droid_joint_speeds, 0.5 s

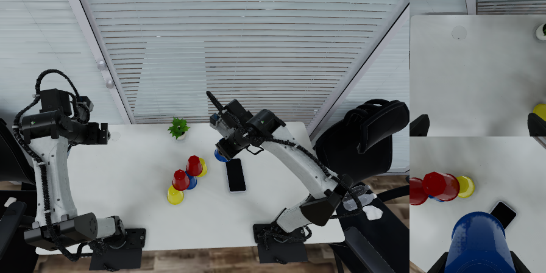R joints 42 87 98 -80 1 1, 243 -98 261, 29 23 -93, 65 -76 1, 55. L joints 13 77 99 -85 7 12, 273 353 309, 48 -1 -88, -1 -100 1, 94. Camera -151 8 926, 56 -4 -83, -4 -100 2

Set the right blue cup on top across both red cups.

[0.40, 0.49, 0.33, 0.15, 0.02, 0.05, 0.43, 0.00, 0.00, 0.00, 0.00, 0.00, 0.00, 0.00]
